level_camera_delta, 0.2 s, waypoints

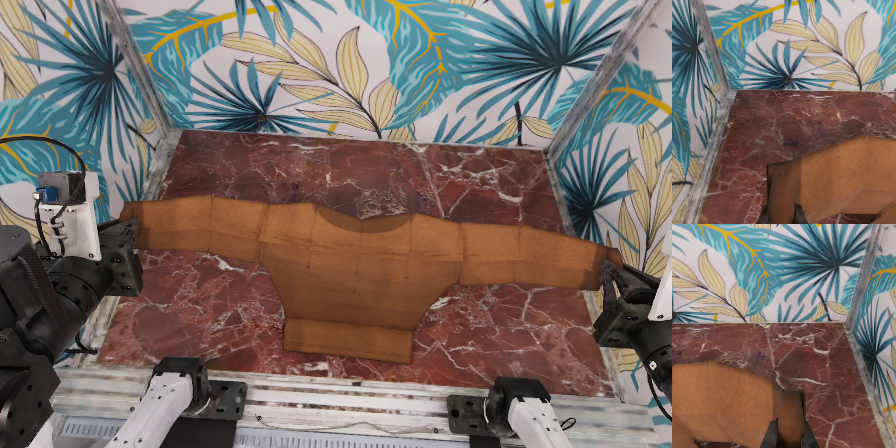R 347 430 214, 4 32 95, 100 0 -5, 11. L -258 429 269, 5 39 92, 100 0 -5, 11. Camera 884, 2 84 54, 100 -2 0

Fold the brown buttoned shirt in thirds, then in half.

R505527555500501500489 L506528549501502500489
